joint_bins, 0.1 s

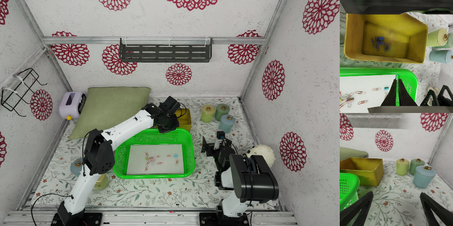R joints -2 91 8 72 -7 -1, 352 -299 116, 98 8 -17, 8 -100 0, 93. L joints -45 135 127 -54 -3 -58, 405 -96 133, 38 -30 -87, 15 -91 38, 6. Camera -143 -77 861, 67 0 -75, 0 -100 1

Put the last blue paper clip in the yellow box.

128 128 128 128 128 128 255 131 134 126 147 128 131 0
